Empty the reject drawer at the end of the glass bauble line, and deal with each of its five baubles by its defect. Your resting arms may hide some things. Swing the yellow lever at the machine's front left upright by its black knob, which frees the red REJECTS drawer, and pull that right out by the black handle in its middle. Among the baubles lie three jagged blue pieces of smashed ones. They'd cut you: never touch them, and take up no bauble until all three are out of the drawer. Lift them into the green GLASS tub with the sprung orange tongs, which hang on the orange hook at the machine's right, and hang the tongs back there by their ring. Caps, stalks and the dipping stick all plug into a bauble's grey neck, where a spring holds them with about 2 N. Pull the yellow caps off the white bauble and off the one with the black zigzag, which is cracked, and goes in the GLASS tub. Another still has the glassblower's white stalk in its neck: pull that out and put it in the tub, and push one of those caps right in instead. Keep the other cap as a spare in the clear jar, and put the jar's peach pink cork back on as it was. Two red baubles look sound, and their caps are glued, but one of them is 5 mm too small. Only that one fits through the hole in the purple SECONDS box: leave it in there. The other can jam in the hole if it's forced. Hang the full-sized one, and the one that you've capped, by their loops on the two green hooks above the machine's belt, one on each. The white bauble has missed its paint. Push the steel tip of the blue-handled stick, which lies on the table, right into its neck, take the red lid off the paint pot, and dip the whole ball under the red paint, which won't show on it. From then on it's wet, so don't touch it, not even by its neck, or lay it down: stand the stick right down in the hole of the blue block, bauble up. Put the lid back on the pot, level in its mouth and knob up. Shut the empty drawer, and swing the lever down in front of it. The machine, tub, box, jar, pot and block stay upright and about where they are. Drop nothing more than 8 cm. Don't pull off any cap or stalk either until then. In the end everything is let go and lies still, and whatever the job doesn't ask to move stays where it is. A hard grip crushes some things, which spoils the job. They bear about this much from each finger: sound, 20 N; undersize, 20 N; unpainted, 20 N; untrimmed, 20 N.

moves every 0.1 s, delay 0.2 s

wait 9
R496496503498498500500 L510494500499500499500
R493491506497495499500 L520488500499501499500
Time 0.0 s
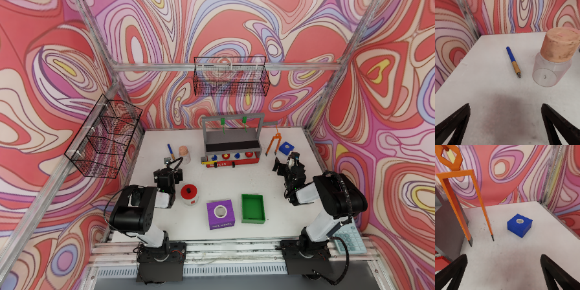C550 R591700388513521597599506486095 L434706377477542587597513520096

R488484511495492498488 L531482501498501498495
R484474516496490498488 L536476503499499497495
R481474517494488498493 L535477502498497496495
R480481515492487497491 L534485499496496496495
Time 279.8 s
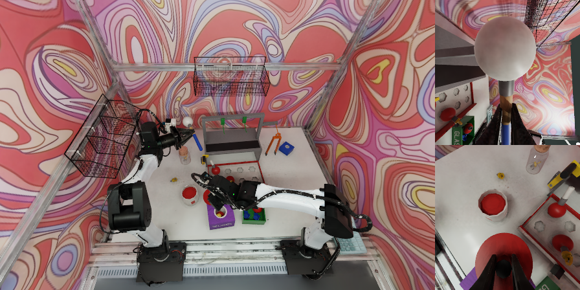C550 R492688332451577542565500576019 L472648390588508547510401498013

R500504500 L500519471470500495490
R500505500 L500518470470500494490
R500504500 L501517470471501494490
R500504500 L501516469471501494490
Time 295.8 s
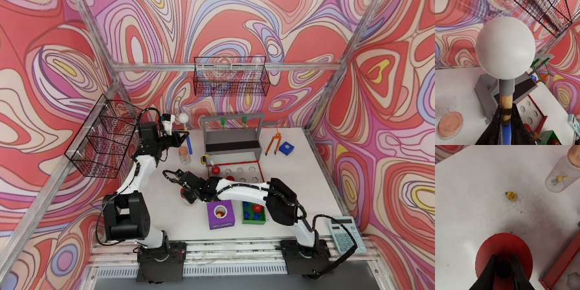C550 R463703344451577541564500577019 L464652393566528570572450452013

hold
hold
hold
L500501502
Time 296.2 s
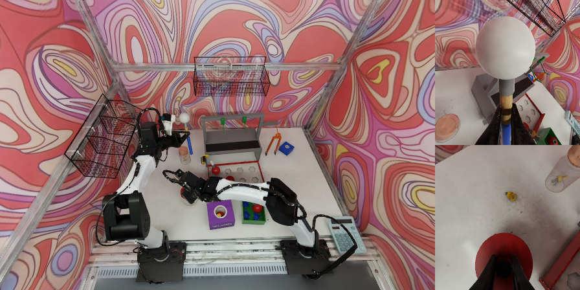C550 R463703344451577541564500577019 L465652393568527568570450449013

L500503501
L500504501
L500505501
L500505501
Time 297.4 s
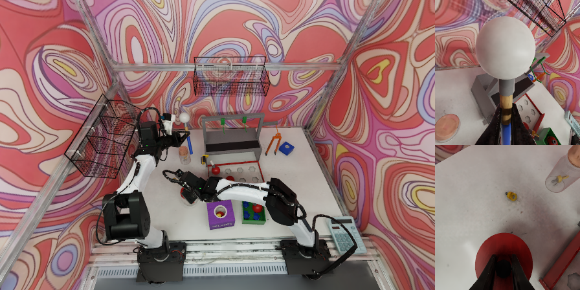C550 R463704344452577541564499576027 L465652393569527568570449449013

R500498498
R500498498
R500498498
R500498499
R501498499
R502492498
R504485497
R511477492
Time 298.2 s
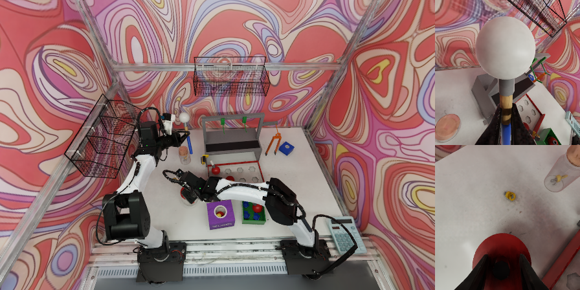C550 R463704345452577542565499576039 L465652393568527568570450450013

R518468486
R520465484
R516461484
R507465490502501505500
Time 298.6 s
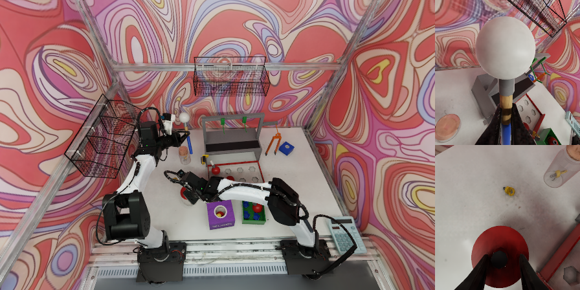C550 R468703342455580540564498577039 L465652393568527568570450450013

R502472494502501504500
R500478498502501504500
R499480499502501504500
R498479499502501505500
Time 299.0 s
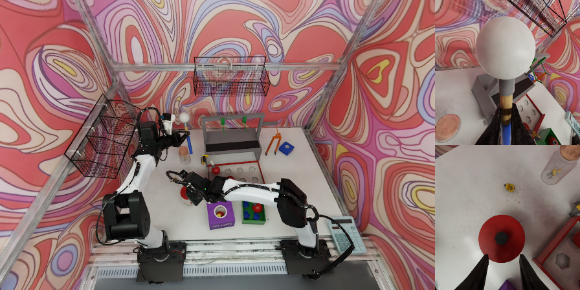C550 R470699340454580540564499577039 L465652393568527568570450450013

R498479499502501505500
R498480499502501504500
R498483500502501504500
R499490501
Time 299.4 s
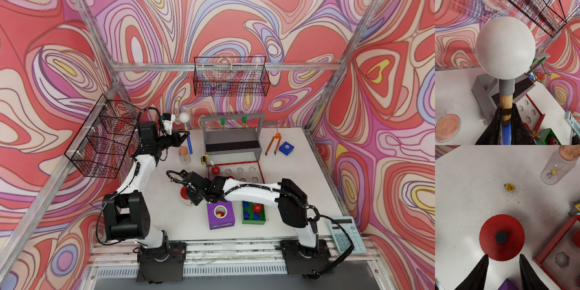C550 R470697340453579540564499577039 L465652393568527568570450450013

R499496502
R499499502
hold
hold
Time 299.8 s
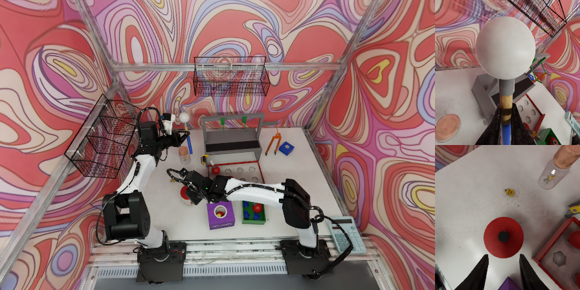C550 R469694339452577541565500576039 L465652393568527568570450450013

hold
R511497500501498502500 L510501495503503499490
R523494500502496504500 L520501491506506498490
R537490500503494507500 L530503487509510497490
R538482502504492510500 L538503482510512496490
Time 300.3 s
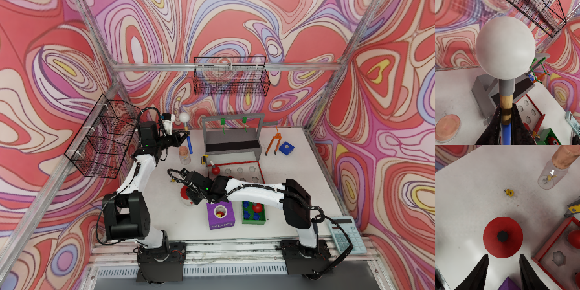C550 R471694339452577541565500576039 L465651393568526568570450449013

R536479505505491512500 L540497480512514496490
R522484504504491510500 L530492483512511496490
R521487504504490510500 L529489482513511496490
R524490505505488510500 L531491481513512496490
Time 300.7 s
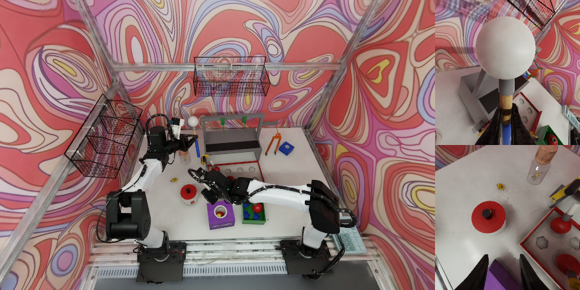C550 R486690339445572543563501578039 L475655390575521562563452439013

R533490506505487510500 L537494478514514496490
R524488505505489509500 L531494481512512496490
R520483505505487511500 L530497482511511496490
R522485506505486511500 L531500483511511496490
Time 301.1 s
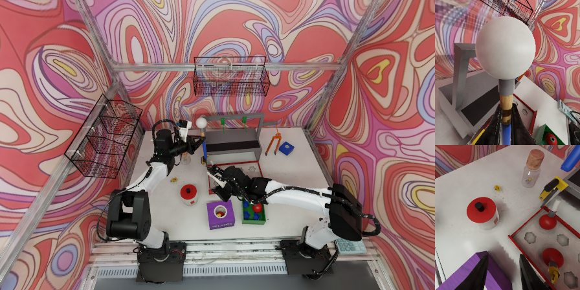C550 R499687343437565542558504581039 L486653385583511554554459426013

R530488507505484511500 L536504480511513496490
R523489505505486509500 L529505483509511497490
R520487503506484510500 L528503483509511497490
R522487502506483511500 L529501482510511496490
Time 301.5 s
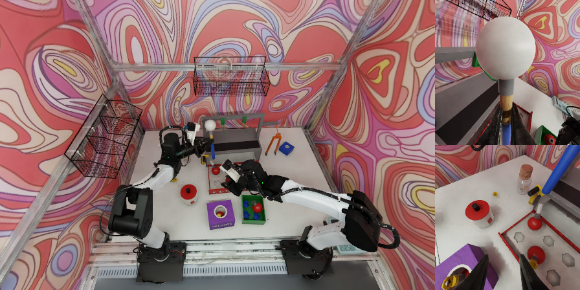C550 R510682348428556541553506585039 L496654382589503546544466417013

R529487504506482512500 L534503479511513496490
R523488502505485510500 L528505481509511497490
R519486500506482511500 L527505481509511497490
R521487500506481512500 L528503480510511497490
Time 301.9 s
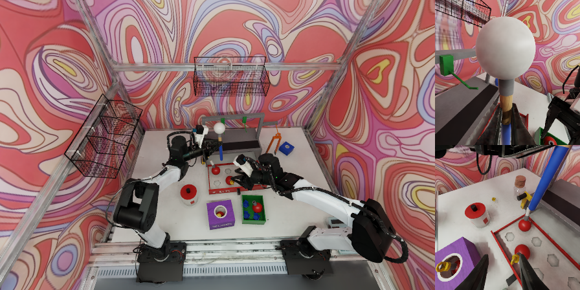C550 R520678353420547539546506588039 L506654378593496536534473410013

R529486504507481513500 L534504478511513497490
R521489501506483511500 L527504481509511497490
R515488500506481511500 L525501483510510497490
R511489502505481511500 L524496485511509496490
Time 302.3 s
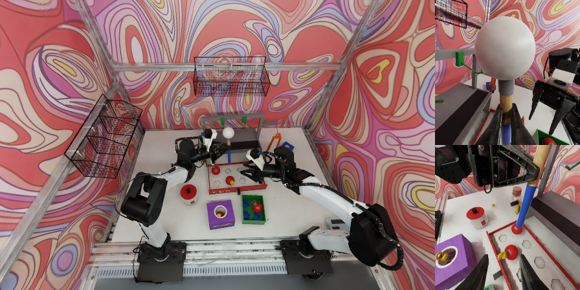C550 R530673358413536534539506592039 L515656373597492525522479405013

R513490508505483511500 L525494484512510496490
R512487509505485510500 L523496485511509497490
R508485505506486509500 L518497487509507498490
R505487504505487508500 L514497489508506498490
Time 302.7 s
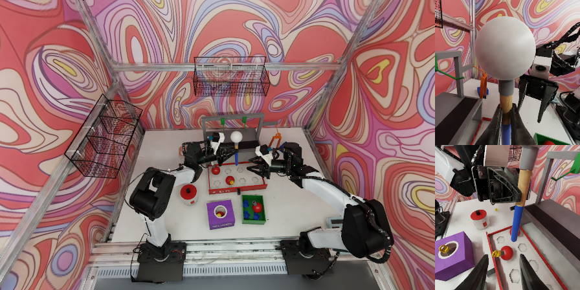C550 R534672361408528527529506595039 L522656371598488516514486402013

R504490503504489507500 L512498491507505498490
R503494504503490506500 L510500492506504499490
R504495504502491506500 L509501492505504499490
R504495505502492506500 L509501492504504499490
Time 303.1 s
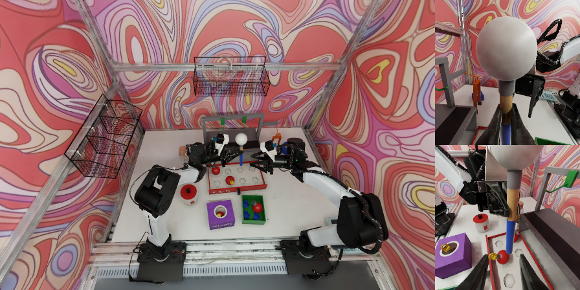C550 R537668363405522521522504597039 L526656368598485510508492401013

R504495505502492505500 L510501493504504499490
R503495504502493505500 L509502493504503500490
R502496502502493504500 L506502494503502500490
R502499500501494503500 L504502495
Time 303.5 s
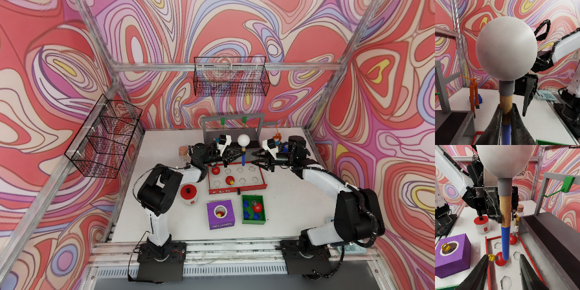C550 R538666366403518518519502598039 L529656367599484506505495400013

R501500499500495503500 L502502497
R501501499499496502500 L502502497
R501502499499496502500 L502502497
R501503499499496502500 L502503497
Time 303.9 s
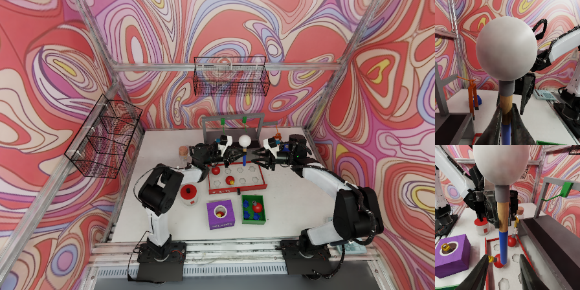C550 R538666366403516517517501599039 L530655367599484505505496400013

R501502500499497502500 L502503497
L501503498
L501502499
hold
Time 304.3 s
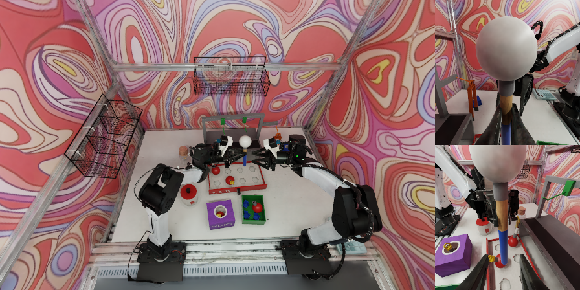C550 R538667366402515514515503599039 L530656366599484504504497400013

hold
hold
hold
hold
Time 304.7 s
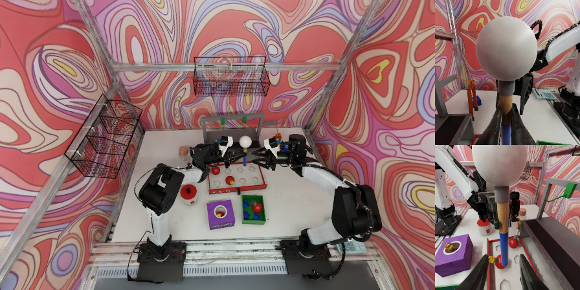C550 R538666366402514513514502599039 L530656366599484504504498400013

R493503500500500501500
R486504500501500503500
R487505500
R485508499
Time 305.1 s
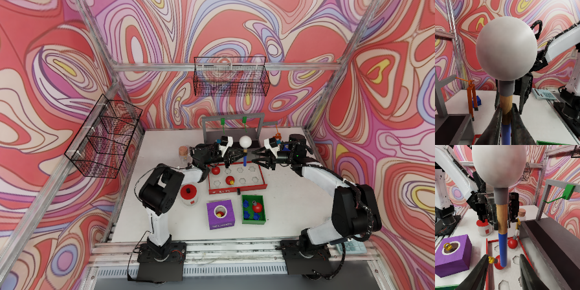C550 R538665367402512514514499599039 L530656366599484504504498400013

R486508501
R486508501498502501500
R487510500497502500500
R489511501496503500500
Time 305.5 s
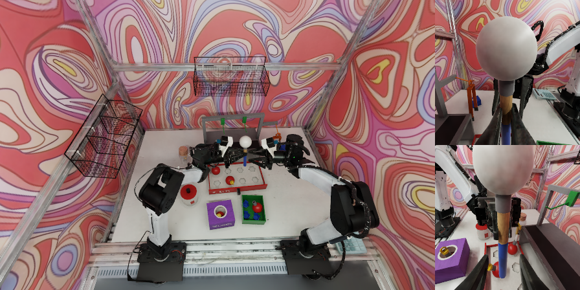C550 R533665366401510512511497599039 L530656366599484504504498400013

R489510501496503499500
R489510501496503499500
R491511501496503499500
R494510501496503499500
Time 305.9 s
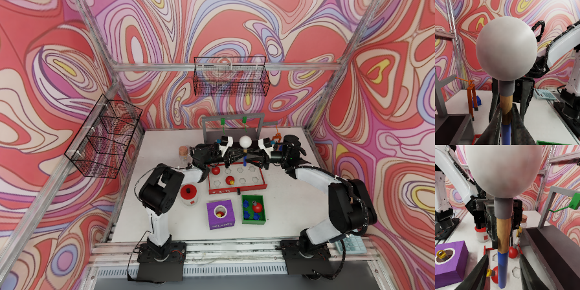C550 R530665367401509511511497599039 L530656366599484504504498400013

R496509501496503499500
R497509500496503499492
R497509499497503499492
R497509499496502499484
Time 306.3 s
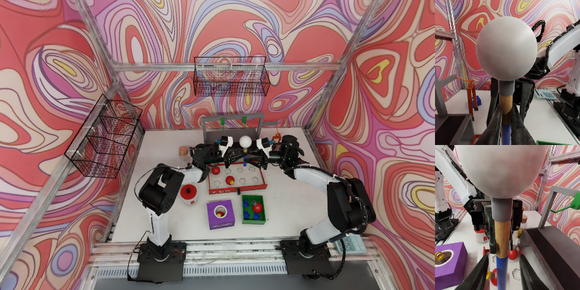C550 R529665367401509512512498599036 L530656366599484504504498400013

R498508499497502499484
R499505500498501499484
R500504500499501499488
R500502500499501500493
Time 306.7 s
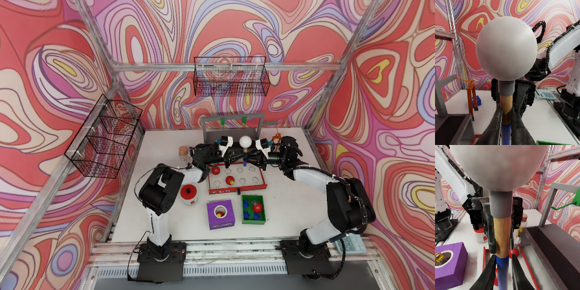C550 R529667367401510513513500599015 L530656366599484504504498400013

R500502500499500500494
R500502499499500500494
hold
hold
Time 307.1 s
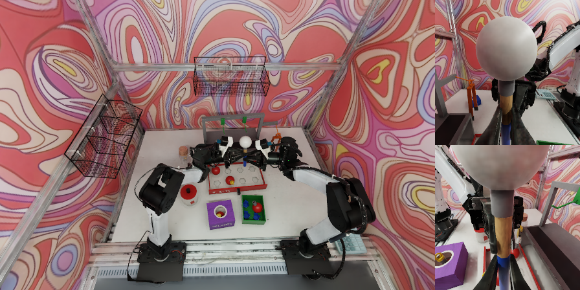C550 R529667367401510513513500599014 L530656366599484504504497400013

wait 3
L499499500500500500523
L499499500500500500523
L499499500500500500518
R500497500
R500496501
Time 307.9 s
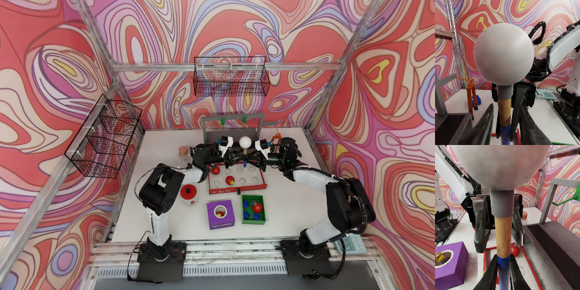C550 R529669367402511514514502599014 L530656366599484504504497400034

R500496500
R500496500
R500496500
R500496500 L488501499
R500496501 L477503499
R509495500 L465505499499498501500
R518495498 L456501503500495501500
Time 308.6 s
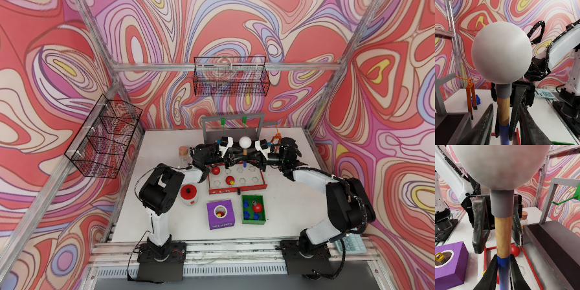C550 R529669367402511514514502599014 L529659365599485503503496400034

R522494497 L458496502501494501500
R531498502503503500490 L464496502501492502500
R536500504504505501490 L470500504499490503500
R541504507504507501490 L471505507498488505500
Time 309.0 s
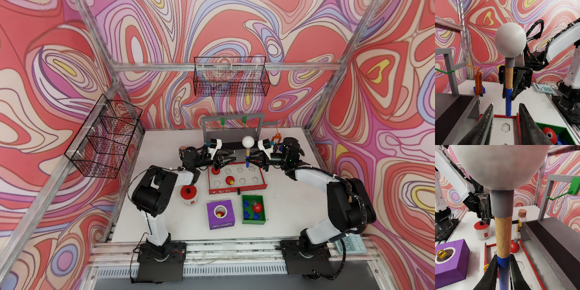C550 R534670368402511515516505599014 L516661367599488511510493401034

R529504502503505501490 L480505508498490504500
R527506503504505500490 L480507511497489505500
R529508506505506500490 L478509512496487506500
R536512510505508501490 L473511514495484508500
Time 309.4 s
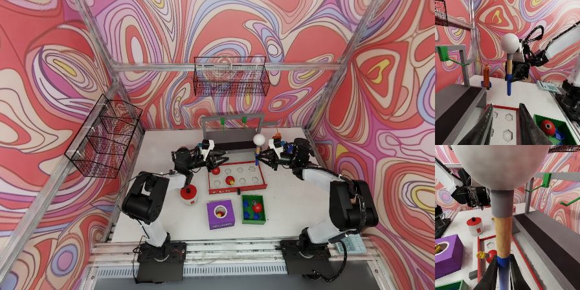C550 R545671372404511524525505597014 L509662367598492519518491402034

R530511508504507501490 L477507512497487506500
R528514509502507501490 L478509513497487507500
R530514510502507500490 L476514513495487508500
R536516513501509501490 L472516514494485510500
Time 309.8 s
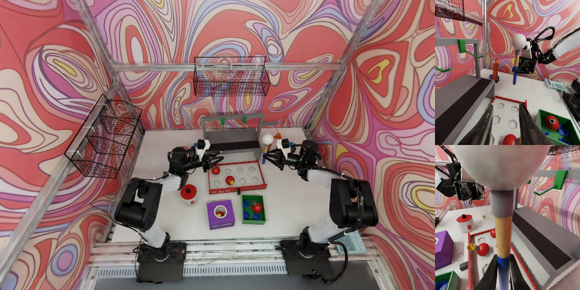C550 R555675376406510534534502594014 L503664369595499530529488405034

R530514509501507501490 L477511511496488508500
R528514508501507501490 L477511510496488509500
R530513509502507501490 L476514510495488510500
R536516512501509501490 L471515512494487511500
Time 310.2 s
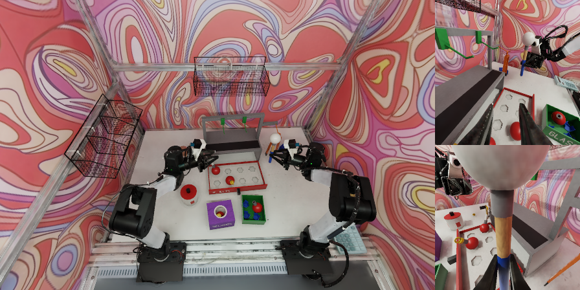C550 R565678381410509543543502590014 L497667372592506539540486409034

R529514509500508501490 L477511510496489509500
R528513509501508501490 L477510510496490509500
R531512511502508500490 L476509511496490510500
R537516514501510500490 L471507513496488512500
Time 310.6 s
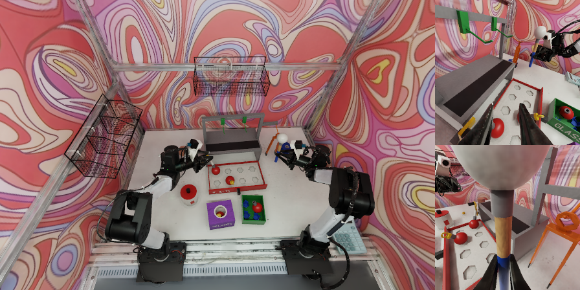C550 R575683385415508551552502586014 L490672374586518548551484416034

R531512512500509500490 L477501512498491510500
R531508514502509500490 L477501511498491510492
R534506517503510499490 L475503511497491511492
R540510521503512499490 L470505512496490513493
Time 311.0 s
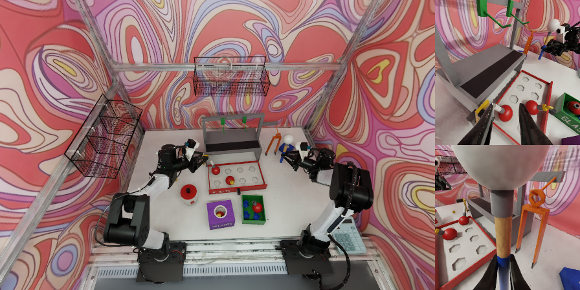C550 R585688388419508558559505581014 L484675376579529554560484421032

R534508517502511499490 L476501510497493511500
R533508518502511499490 L473503510496493512487
R535508520503512499490 L470506510494492514488
R534508519503511499490 L470507510494492514493
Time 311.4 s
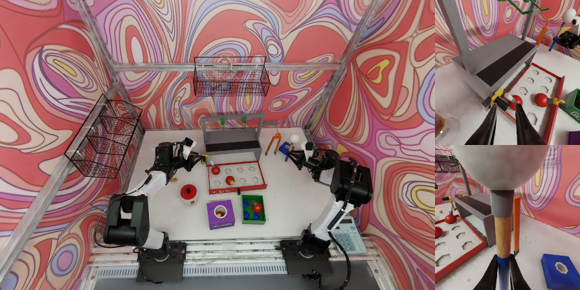C550 R594692393425508566566505575014 L477678379572540557567486427020

R523506518502509500490 L465512511491492516493
R508500518502506499490 L461519511487492518494
R503496515503504499490 L455524513484492520494
R501497510502503499490 L453526511482493521500
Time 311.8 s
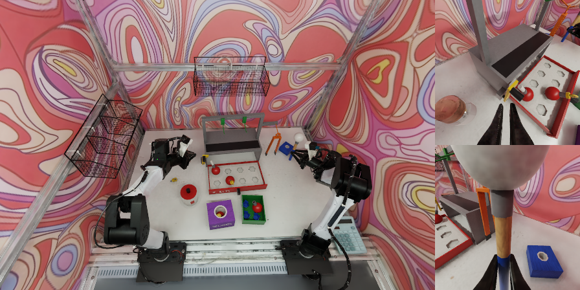C550 R601695398430507571572505569014 L468679383561552560574490433007

R502499505501503499490 L453527508480495522496
R503500504 L455526505480496521500
R503500504 L467521500484498516500
R502500503 L472521498485499514500
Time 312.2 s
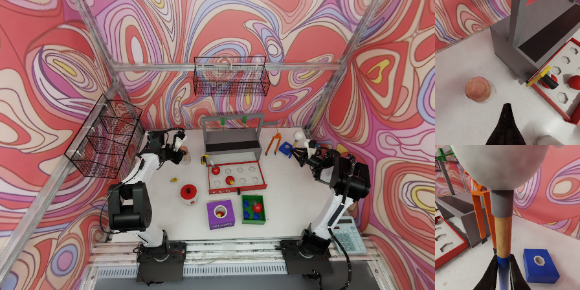C550 R601695400431507572572503569014 L455684389545572554580495440000

R501500502 L476519499486499512500
R501500502 L476516503488499511500
L478514503489499509500
L485513502492499507500
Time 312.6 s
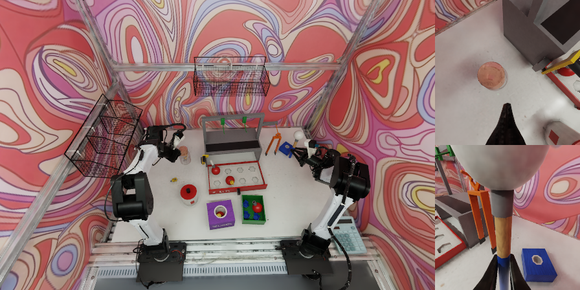C550 R601695401432507573574503568014 L450689390536581546581497441000

L492511502495500505500
L496510503496500503500
L499509505497500502500
L500508506
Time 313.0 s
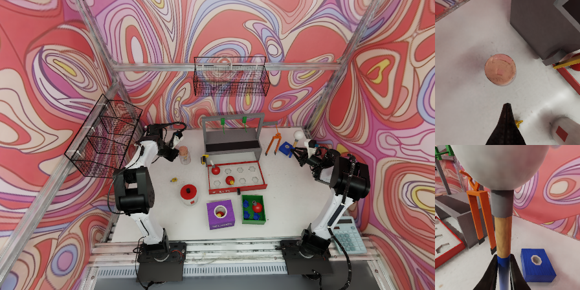C550 R601695401433507574574503567014 L446692391531586541582498442000

L501508507
L501504507
L501502507
L500500506
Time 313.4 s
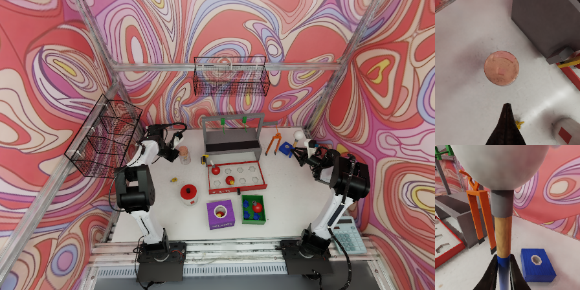C550 R602695401433507574574503567014 L446695392530587538582497443000

L500499506
L500499506
L500499506
L500500504
hold
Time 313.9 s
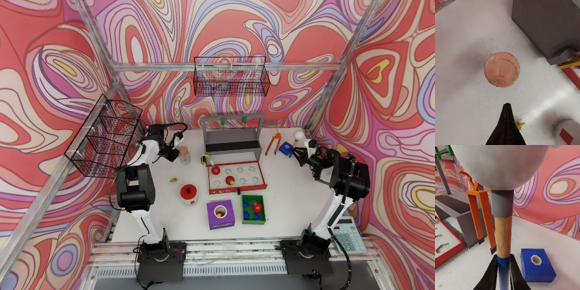C550 R602695401433507574574503567014 L446695393530587539582498443000

hold
hold
hold
hold
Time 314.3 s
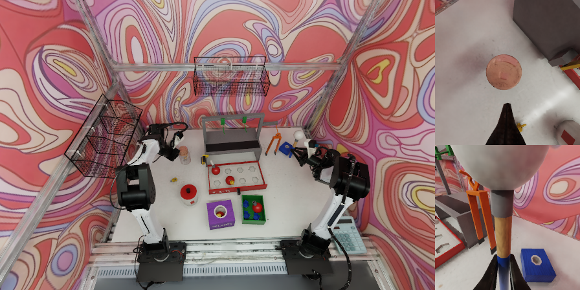C550 R602695401433507574574503567014 L446695393529587539582498443000

R501500509 L501507503
R503500519 L502514505
R504501530 L503517508
R505503534 L504516509
R506505537497501502490 L503510507
R507506537496502502490 L503505506
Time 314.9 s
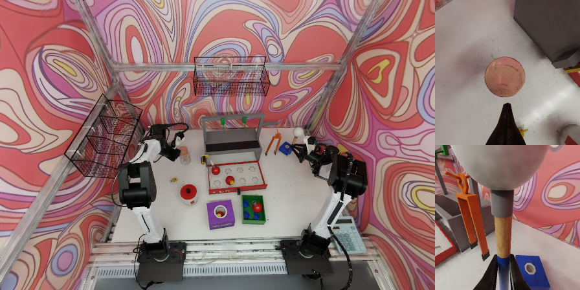C550 R602694410431506573573498569014 L447699395530588538582497443000

R507508535495502503490 L502501505
R506510532495502503490 L502499505
R505509520495502503490 L501499504
R503512510495502503490 L501499503
